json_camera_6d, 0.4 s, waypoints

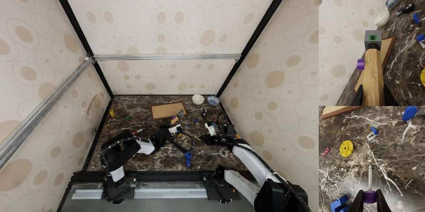R 306 226 738, -47 12 88, 88 5 47, 17. L 83 130 762, 43 -52 74, 47 82 31, 28. Camera 799, 0 -63 -77
{"right": {"position": [0.306, 0.226, 0.738], "rotation": [-0.016, -0.991, 0.133, 0.884, 0.048, 0.465], "gripper": 0.017}, "left": {"position": [0.083, 0.130, 0.762], "rotation": [0.772, -0.214, -0.598, 0.471, 0.824, 0.313], "gripper": 0.028}}

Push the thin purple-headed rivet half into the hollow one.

{"right": {"position": [0.242, 0.221, 0.725], "rotation": [-0.019, -0.998, 0.062, 0.755, 0.026, 0.655], "gripper": 0.000}, "left": {"position": [0.065, 0.138, 0.754], "rotation": [0.659, -0.362, -0.660, 0.543, 0.835, 0.085], "gripper": 0.000}}
